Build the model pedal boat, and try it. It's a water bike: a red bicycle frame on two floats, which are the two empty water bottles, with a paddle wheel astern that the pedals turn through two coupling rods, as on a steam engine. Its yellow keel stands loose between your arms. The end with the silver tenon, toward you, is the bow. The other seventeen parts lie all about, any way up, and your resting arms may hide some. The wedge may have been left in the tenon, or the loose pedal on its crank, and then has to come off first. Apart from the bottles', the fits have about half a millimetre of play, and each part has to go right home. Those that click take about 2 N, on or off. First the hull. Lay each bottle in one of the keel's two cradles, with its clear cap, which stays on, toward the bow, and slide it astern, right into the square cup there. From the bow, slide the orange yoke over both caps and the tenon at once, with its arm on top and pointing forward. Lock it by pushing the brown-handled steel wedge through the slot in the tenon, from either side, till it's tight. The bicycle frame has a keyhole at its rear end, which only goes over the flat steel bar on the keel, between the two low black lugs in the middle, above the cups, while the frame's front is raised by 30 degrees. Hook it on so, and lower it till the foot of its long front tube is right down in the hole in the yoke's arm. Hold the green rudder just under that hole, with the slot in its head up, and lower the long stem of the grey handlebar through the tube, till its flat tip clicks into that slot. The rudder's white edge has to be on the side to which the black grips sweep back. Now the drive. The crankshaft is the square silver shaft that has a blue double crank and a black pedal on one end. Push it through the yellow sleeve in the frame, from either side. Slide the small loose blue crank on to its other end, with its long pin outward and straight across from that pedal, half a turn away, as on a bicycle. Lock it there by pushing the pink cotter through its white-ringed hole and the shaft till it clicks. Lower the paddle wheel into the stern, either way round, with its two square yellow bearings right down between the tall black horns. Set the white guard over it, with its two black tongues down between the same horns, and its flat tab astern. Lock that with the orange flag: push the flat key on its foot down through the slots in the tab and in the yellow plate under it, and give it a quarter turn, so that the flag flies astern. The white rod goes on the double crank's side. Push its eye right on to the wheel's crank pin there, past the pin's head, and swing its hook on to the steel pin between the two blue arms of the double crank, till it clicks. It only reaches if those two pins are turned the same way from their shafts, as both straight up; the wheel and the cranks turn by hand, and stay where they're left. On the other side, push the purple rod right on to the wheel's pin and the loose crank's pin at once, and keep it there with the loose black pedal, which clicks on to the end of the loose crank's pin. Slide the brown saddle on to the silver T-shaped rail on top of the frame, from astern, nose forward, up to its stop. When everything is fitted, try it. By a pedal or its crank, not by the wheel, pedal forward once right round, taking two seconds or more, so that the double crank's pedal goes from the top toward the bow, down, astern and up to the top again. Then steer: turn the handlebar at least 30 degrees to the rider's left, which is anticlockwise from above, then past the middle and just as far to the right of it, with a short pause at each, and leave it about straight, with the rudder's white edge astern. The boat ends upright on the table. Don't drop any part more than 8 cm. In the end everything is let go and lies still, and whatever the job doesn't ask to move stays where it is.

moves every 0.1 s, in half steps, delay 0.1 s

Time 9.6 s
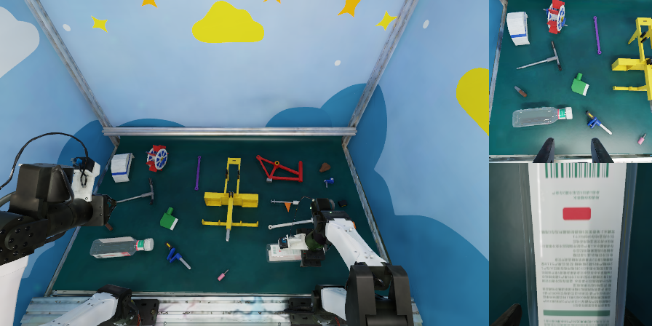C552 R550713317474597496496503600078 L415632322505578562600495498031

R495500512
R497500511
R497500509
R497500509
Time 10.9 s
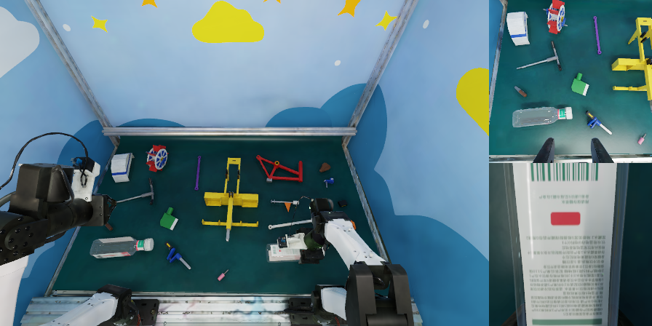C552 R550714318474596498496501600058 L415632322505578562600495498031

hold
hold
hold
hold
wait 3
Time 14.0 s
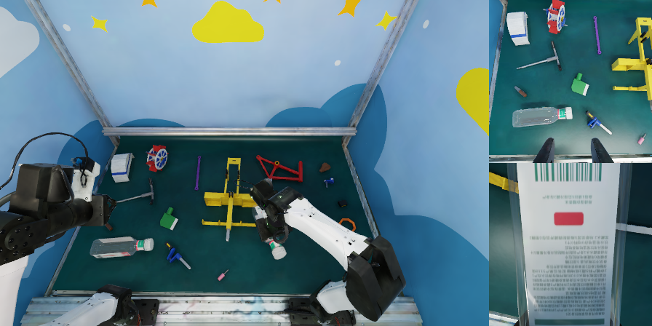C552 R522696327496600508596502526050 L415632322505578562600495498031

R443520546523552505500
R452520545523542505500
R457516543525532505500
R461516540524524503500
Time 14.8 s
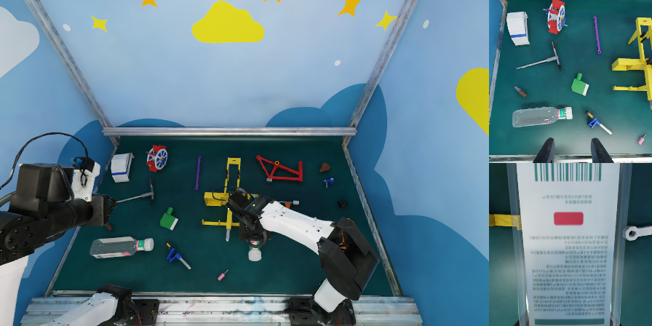C552 R510706329500599514600500500050 L415632322505578562600495498031

R483502539521508500500
R483502539521508500500
R484502541521506500500
R484496541523506499500
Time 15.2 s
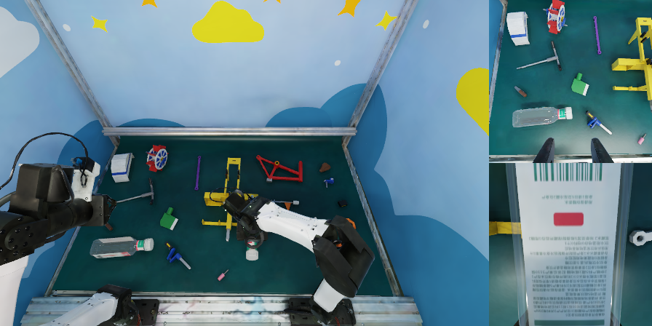C552 R508707330501599517600500498050 L415632322505578562600495498031

R487492538521506500500
R488490535519506500500
R490488533518504503500
R492488532518504503500
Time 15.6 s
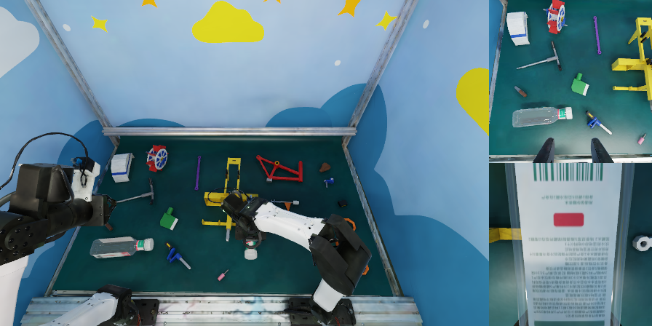C552 R508708331502598519600499498050 L415632322505578562600495498031

R493490530517504501500
R493490530515504501500
R495490525513504502500
R495492518511504501500
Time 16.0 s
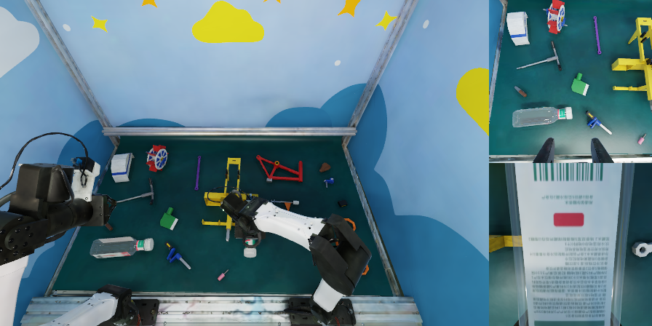C552 R507708333501597522600499497050 L415632322505578562600495498031

R497496511506502500500
R497496505
hold
hold
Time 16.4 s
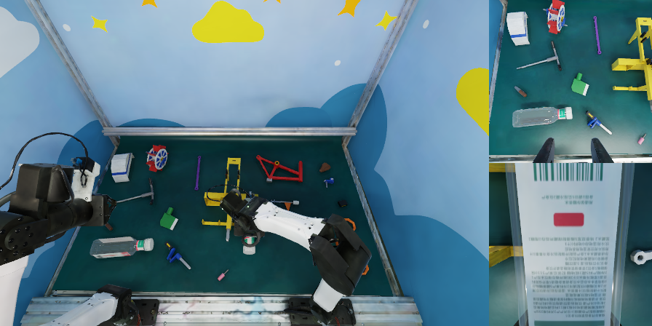C552 R507707336501596526600500496050 L415632322505578562600495498031

R501502496
R501502497
R501502497
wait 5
R498508501501500502500
R495514504505500503500
R494522502
R499530498
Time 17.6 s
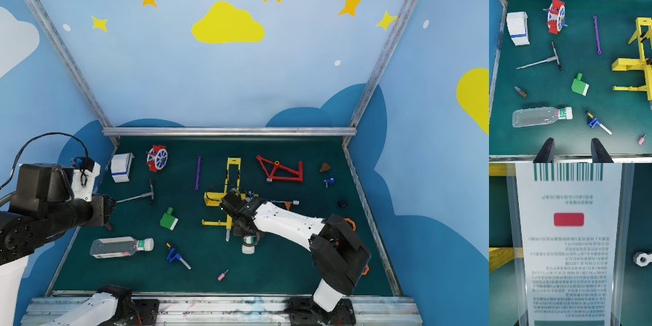C552 R505707336500596528600501496050 L415632322505578562600495498031

R506536492501498497500
R510536491
R511528494
R511520501501498497500
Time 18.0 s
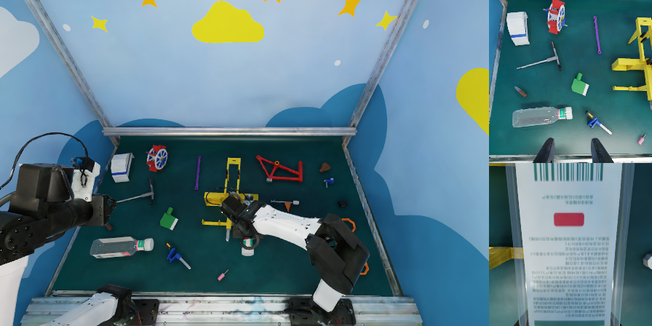C552 R505711335500596528600501497050 L415632322505578562600495498031

R508514506
R509512508
R509510514
R506508519
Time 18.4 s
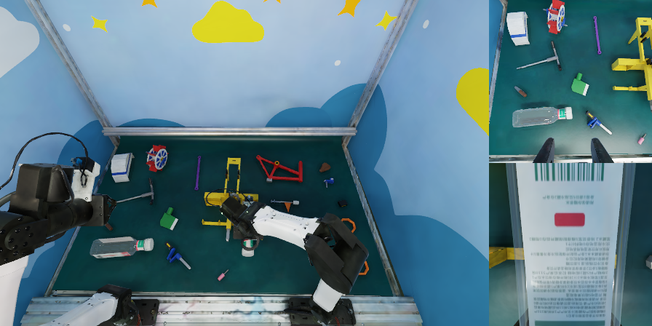C552 R506712335500596528600501498050 L415632322505578562600495498031

R506506523
R502502527
R500496525
R500496525
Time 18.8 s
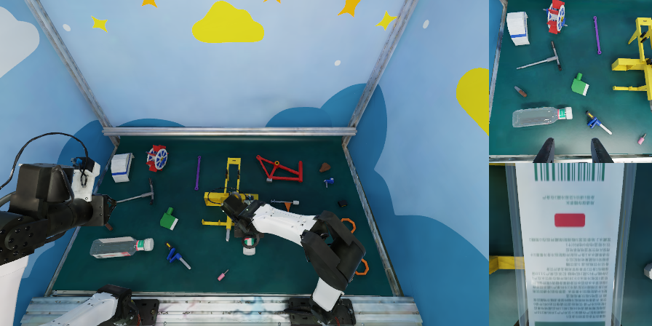C552 R507713337501596527600499498050 L415632322505578562600495498031

R502496525501500502500
R500496525503502501500
R498496520
R500496513
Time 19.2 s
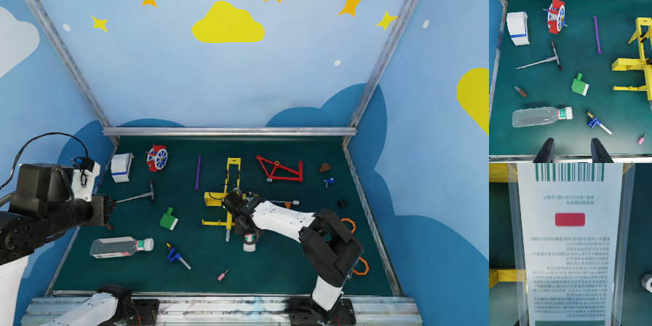C552 R507713340502596528600499497050 L415632322505578562600495498031

R501496510
R501498508
R501498508
R501498508
R501498508
R498498507
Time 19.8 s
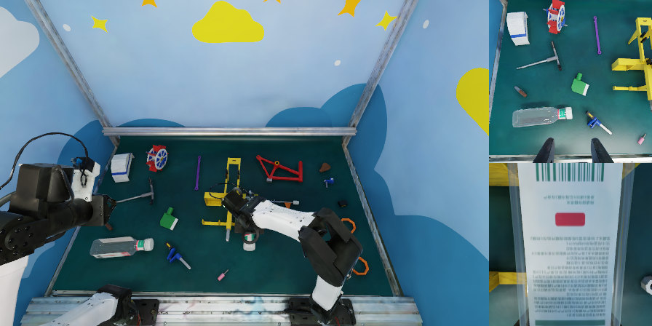C552 R507713341502596528600499497050 L415632322505578562600495498031

R497498505
hold
hold
hold
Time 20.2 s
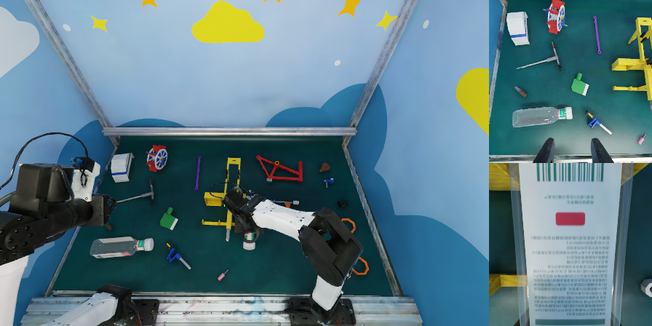C552 R507713342501596528600500497050 L415632322505578562600495498031

hold
L496506508496486493500
R499500498 L492514513492474488500
R501502497499500498530 L486522521486460483500
R503502495499500498530 L481528525483452480500
R506498492497500497517 L476530525483446480507
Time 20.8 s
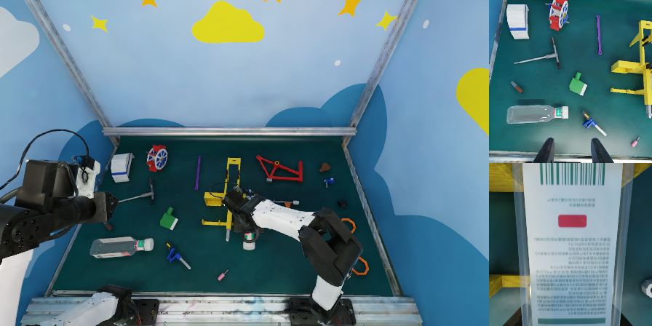C552 R507713342501596529600500497071 L415634324504580560599490507031

R510494486496500495500 L473530521484442482507
R510486484496502495500 L472532518484440482511
R509480482496502495500 L470534516484438482507
R508470485499502498500 L467538515484438484511
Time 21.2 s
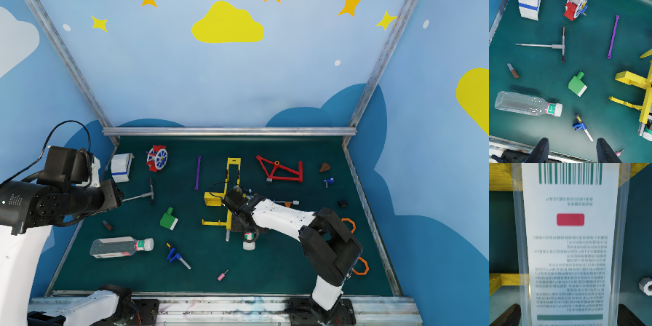C552 R507712341502596528600499497080 L414639330499585552593482532042

R504462486 L467544515483440487508
R502466487 L467554515484440489511
R501470489503500501500 L468558517484438490507
R501480489 L467564515487436492511
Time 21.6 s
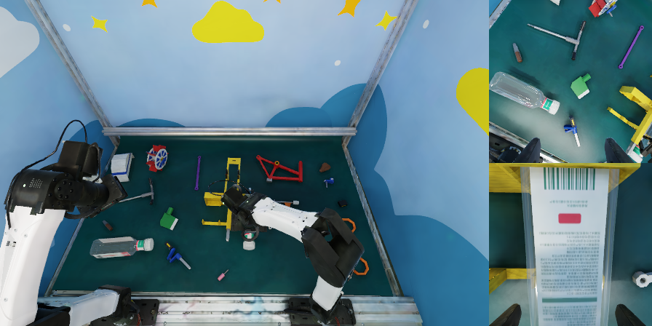C552 R507709341502596527600499497080 L411645333493590543580479556056

R503486491 L465568516487436492508
R503486491 L463576510487436494511
R503486491 L462582506486436496507
R503486491 L464586499487440498511
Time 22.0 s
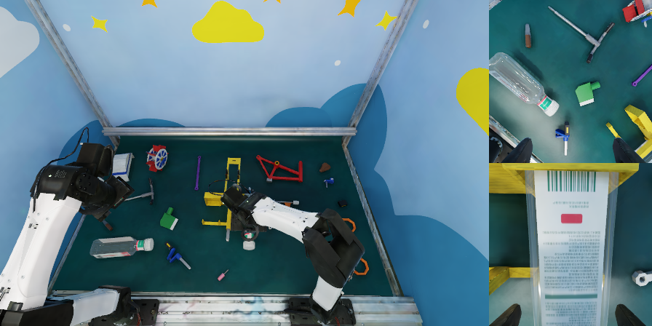C552 R507709341502596527600499497080 L408657336488594533560481577070

R501486491 L465586495487442500508
R502488493 L470568493492452501500
R503492495 L470566487490454503500
R501496497 L470572480489456504500
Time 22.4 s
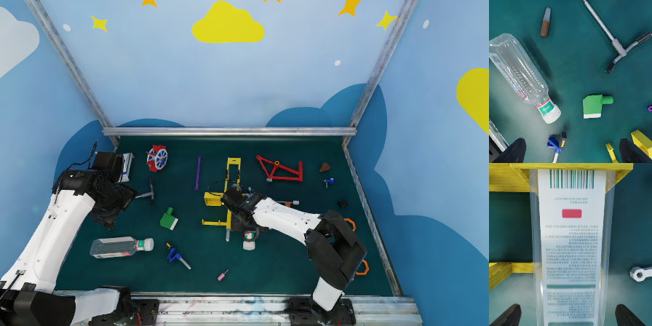C552 R507707340502596528600499497080 L406670336484596524540484590079

L470572474487458504500
L469578468485456505500
L468578466487454506500
L469574464487456506500
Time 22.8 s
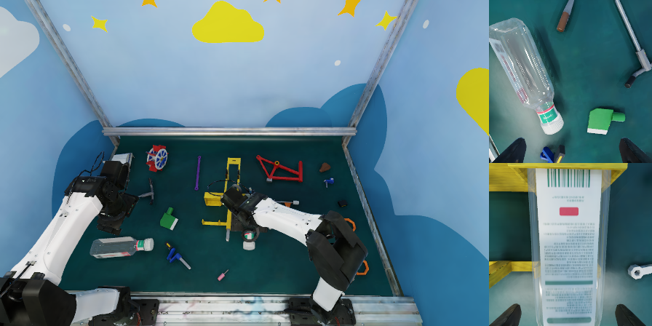C552 R507707340502596528600499496080 L403681334481597516523489597079

L471570463490458508500
L472562465492460509500
L474558464490464509500
L476542470492470507500
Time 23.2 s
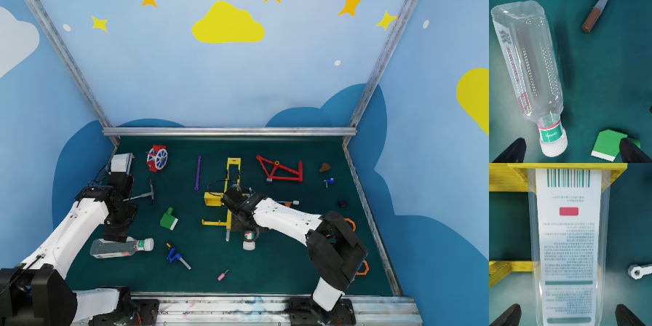C552 R507707340502596528600499496080 L401693331478597510507491599079

L477532469490478508500
L479528469488484508500
L480528464485488507500
L481526462484488507500
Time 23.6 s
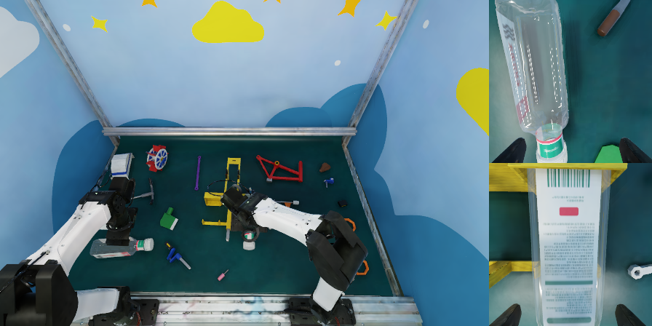C552 R507707340502596528600499496080 L400698330477597509499491600079

L481522462484490507500
L482520464484490507500
L481520462484492507500
L481520462484492507500
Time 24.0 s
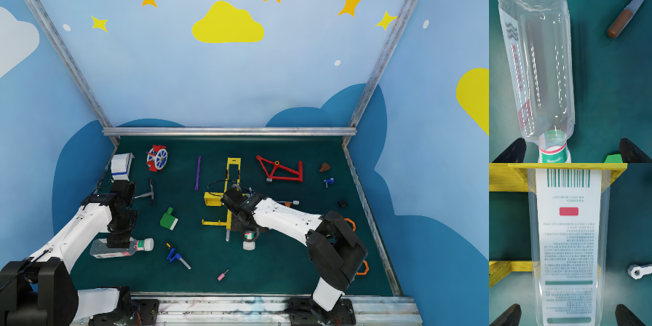C552 R507707340502596528600499496080 L399701328477597507496492600079

L484516463485492507500
L485510467485492507500
L486506469485494507500
L486504469485494507500
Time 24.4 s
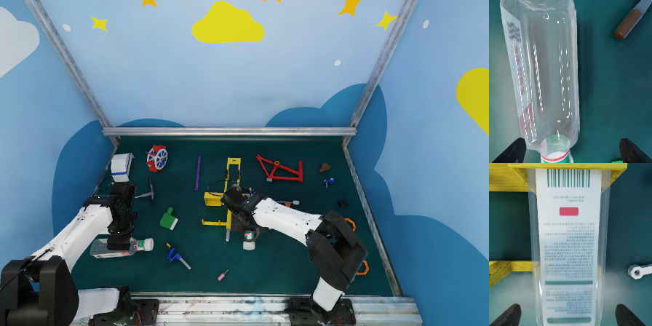C552 R507707340502596528600499496080 L399702328477597506496493600079

L486504469485494507500
L486504469485494507500
L488504470485494507500
L491502473489496504500
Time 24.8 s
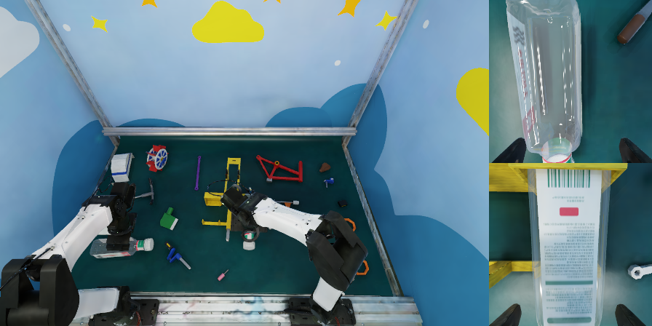C552 R507707340502596528600499496080 L398703327475597504494495600079

L496502480492498502500
L499500490
hold
hold
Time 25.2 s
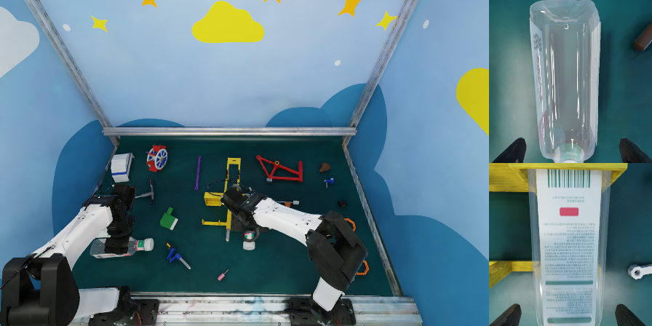C552 R507707340502596528600499496080 L397703324474596499493499600079

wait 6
L497514505
L494524508504500499500
L492530509
L493532504
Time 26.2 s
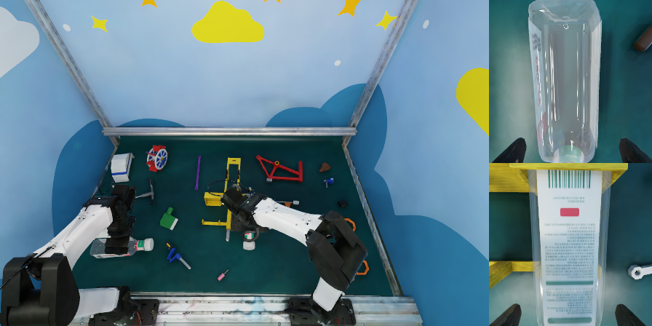C552 R507707340502596528600499496080 L397704324473596499492499600079

L495528504
L494526502
L496522501
L496522499499502498500
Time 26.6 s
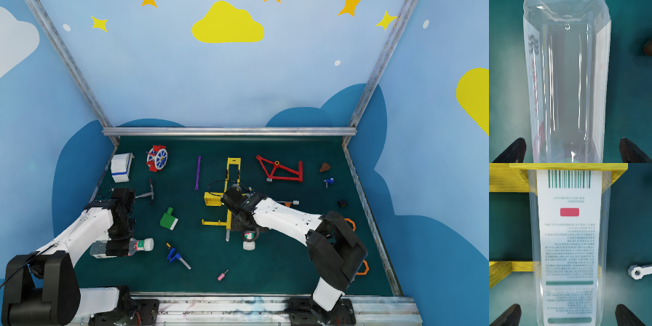C552 R507707340502596528600499496080 L396708323473596500491498600079

L496522499497500499500
L495524497
L497518499
L499514498
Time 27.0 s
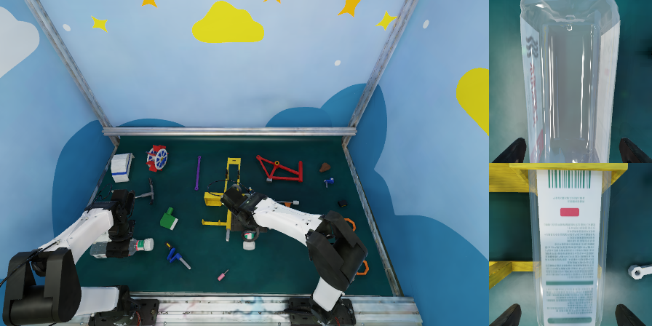C552 R507707340502596528600499496080 L395710323474596499490499600079

L500508500
L500508500
L500508500
L500508500
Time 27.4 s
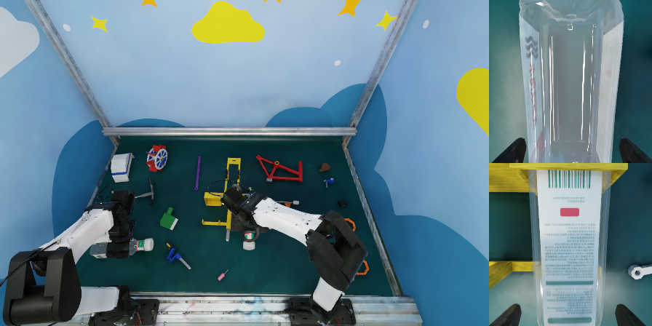C552 R507707340502596528600499496080 L395711323473596499490498599079

L500508500
L502504499
hold
hold
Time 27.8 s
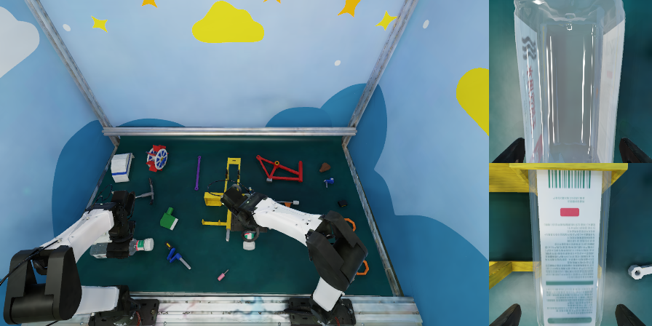C552 R507707340502596528600499496080 L395711323474596499491499600079

hold
L502500499499500498470
L502500499499500498470
L502500499499500498483
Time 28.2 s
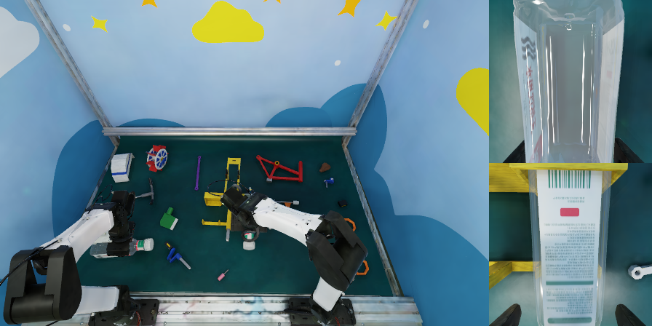C552 R507707340502596528600499496080 L395711323474596499491499600059

hold
hold
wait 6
R517466488496506495500 L501476491494504500500
R535432478492514488500 L501450483489506499500
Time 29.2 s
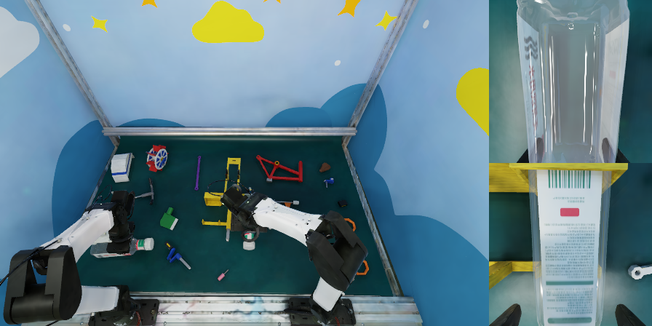C552 R507706340502596528600499496080 L395712323474597498491500600050

R547410470492522490500 L497442484491508499500
R560404464496528493500 L491442490496506499500
R569412459498530494500 L488452489497506499500
R578416456499534496500 L522442503502518499500
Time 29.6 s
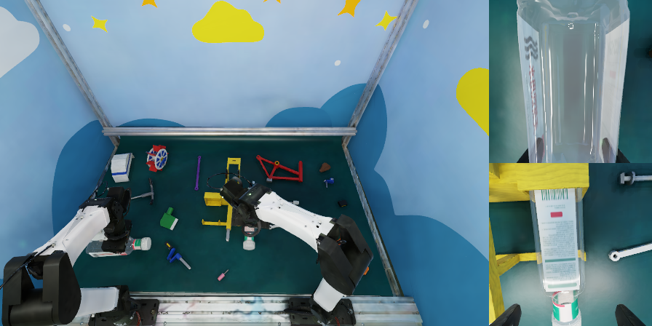C552 R509694338505596527599498489080 L394705321475597495494504600050

R580416455502538499500 L557426521511530501500
R561440468502530499500 L580428533513542500500
R540464481502518499500 L583440530510546499500
R525490492499510496500 L553464514504528501500
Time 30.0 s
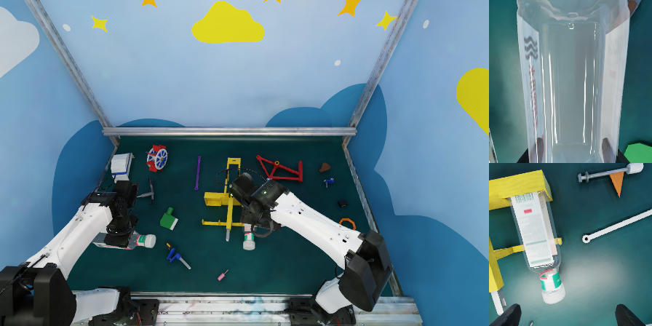C552 R517682333507596528597500476080 L403696324476597503512500599050

R519500494499506496500 L552474517504530501500
R516498497499506498500 L557478528504536501500
R516498497499506498500 L572480542506548500500
R516498497499506496500 L577484549508552498500
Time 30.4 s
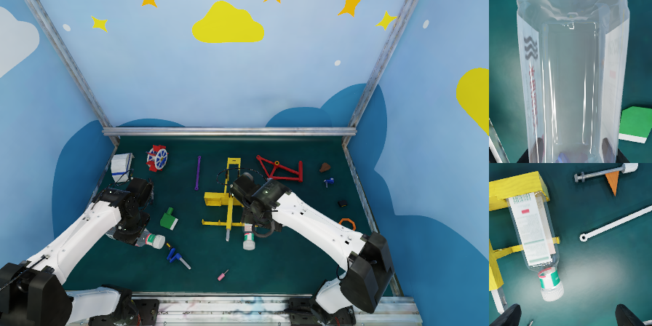C552 R517682333507596528597500474080 L412693326477597507530500595050

R514498498 L577490549510552497500
R510498497 L579492550511552496500
R506498498 L585494548511554496500
L589494547511554496500
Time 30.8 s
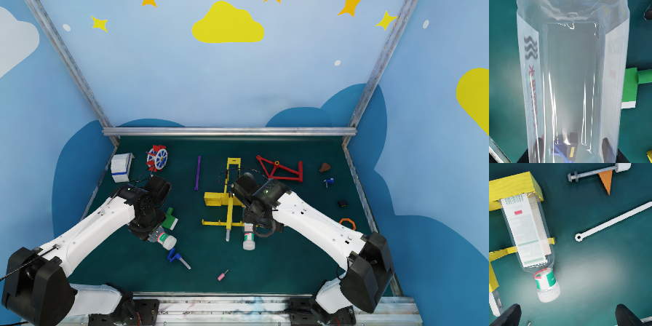C552 R519682332509596527596498472080 L423694331481597513555500584050

L592496544511554496500
L594496543511554496500
L595498539513554496500
L598498535513554494500
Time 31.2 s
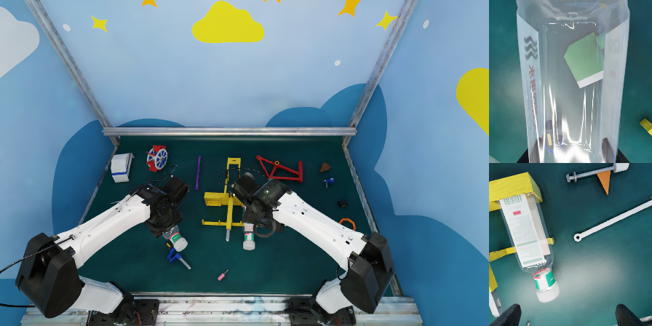C552 R519682332510596527596498472080 L436695334485597517576500565050

L600500530513554494500
L602500530513554494500
L605500525513554494500
L604500521513554494500
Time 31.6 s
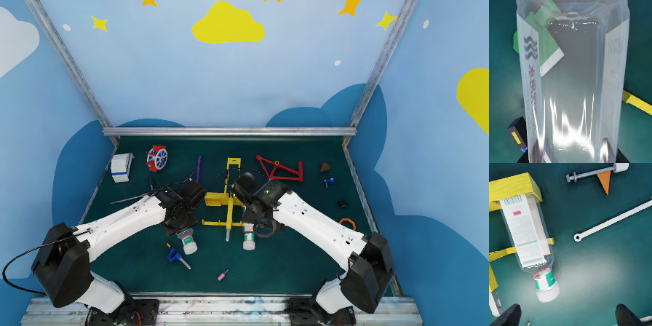C552 R519682332510596527596498472080 L449698335490597521591500542050

L576492521513538494500
L571492519511536494500
L566492516511534494500
L569494513511536494500
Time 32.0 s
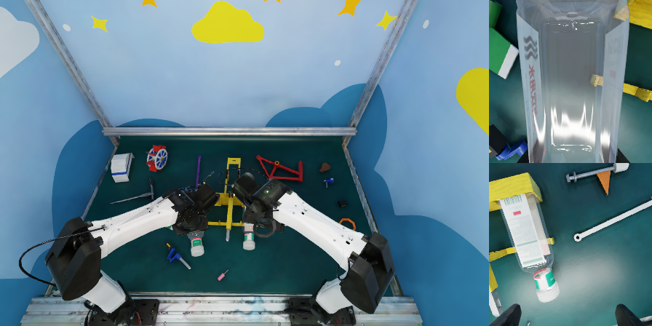C552 R519682332510596527596498472080 L458700336495597523598500522050

L564498517509534495500
L556496524508532493500
L549494528508528493500
L538494526508520493500
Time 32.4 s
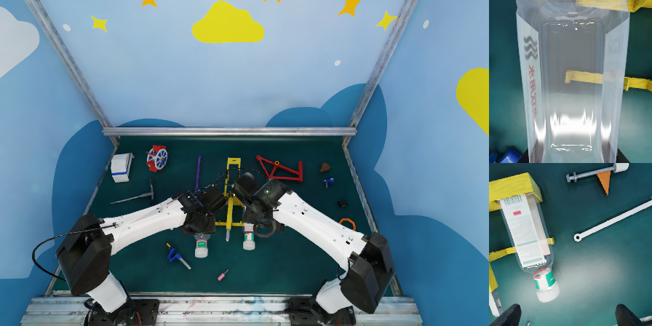C552 R519682332510596527596498472080 L464703336497597522600501506050

L531496524508514493500
L525500524508510493500
L523502524509510495500
L520504523507508496500
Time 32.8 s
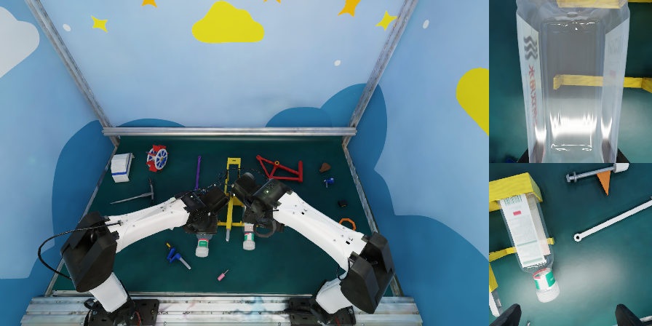C552 R519682332510596527596498472080 L466704337499598522600501499050

L519502519507506496500
L516498518507504496500
L516492518508502493500
L516492516508502493500
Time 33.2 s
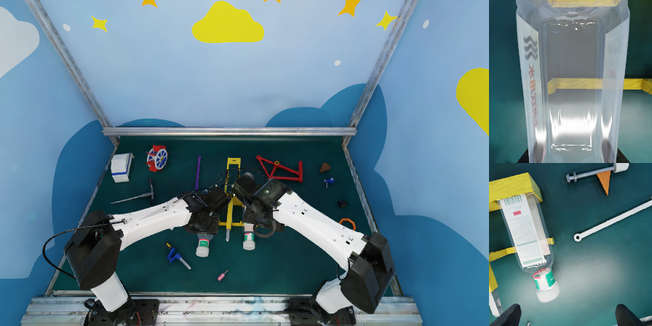C552 R519682332510596527596498472080 L467706337499598522600502496050

L516492516508502493500
L514492517506500494500
L511492513507500496500
L508494510
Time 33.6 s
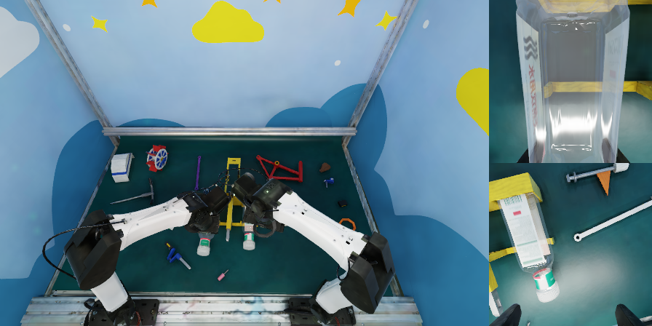C552 R519682332510596527596498472080 L467705338500597523600501495050

L507494508
L504494505
L501496504
L501496502
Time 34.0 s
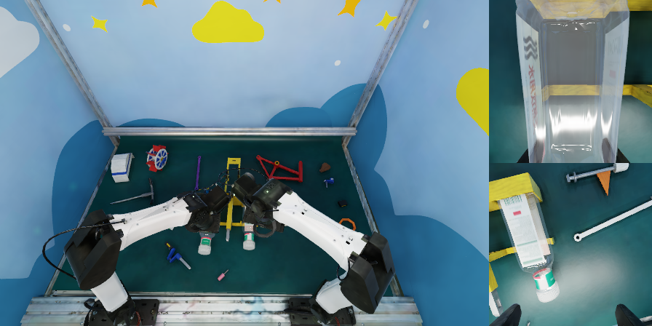C552 R519682332510596527596498472080 L468705339502597524600500495050

L501496502
L501496502
L499496503
L499496503
L499496503
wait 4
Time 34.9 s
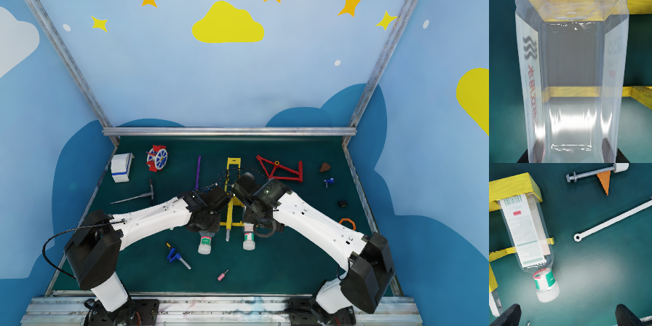C552 R519682332510596527596498472080 L468705339501597525600500495050

hold
L503506503501500497500
L508512504
L508520504503500495500
L504526501
L499536496
L493542492496502501500
